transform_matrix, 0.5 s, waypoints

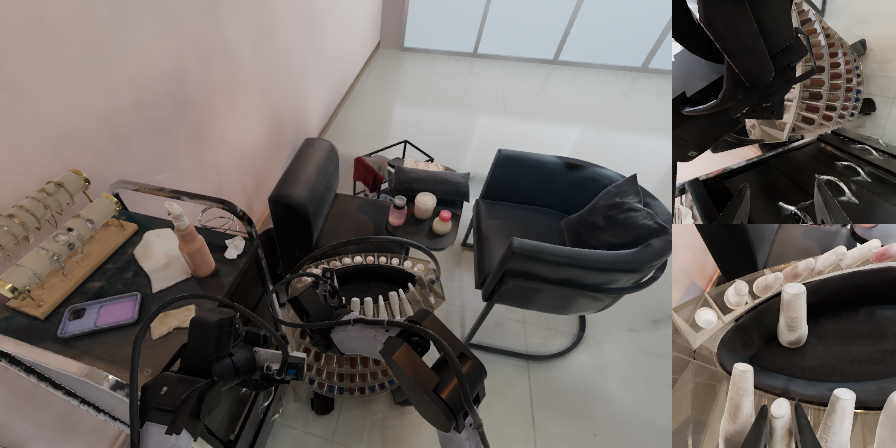R 412 15 331, 76 -7 -65, -12 -99 -4, 15. L 242 119 469, 57 -46 -68, -74 9 -67, 42. Camera -58 2 1111, 70 -2 -71, -5 -100 -2
right matrix: 0.640 -0.117 0.760 0.412 -0.105 -0.992 -0.065 0.015 0.761 -0.038 -0.647 0.331; gripper: 0.015
left matrix: -0.366 -0.735 0.571 0.242 -0.886 0.088 -0.455 0.119 0.285 -0.672 -0.684 0.469; gripper: 0.042

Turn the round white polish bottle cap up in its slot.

right matrix: 0.641 -0.123 0.758 0.417 -0.112 -0.992 -0.066 0.015 0.760 -0.043 -0.649 0.332; gripper: 0.030
left matrix: -0.365 -0.735 0.572 0.242 -0.887 0.087 -0.454 0.119 0.283 -0.672 -0.684 0.469; gripper: 0.043
